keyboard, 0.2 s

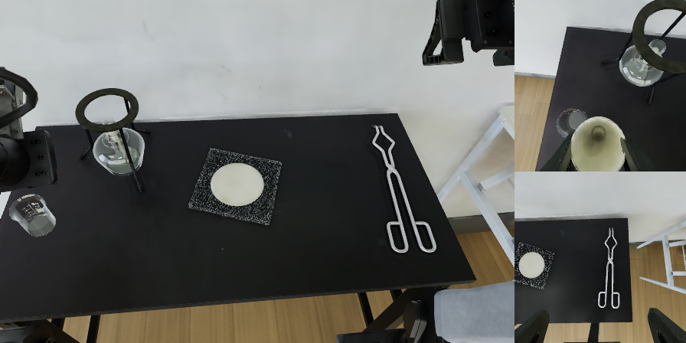R 266 252 381, -5 87 49, 100 2 8, 92. L -299 411 320, -18 79 59, 97 3 25, 41. Camera 573, 3 79 61, 100 -4 0

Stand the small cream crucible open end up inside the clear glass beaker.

L> a37 f12 s4 q3 x11
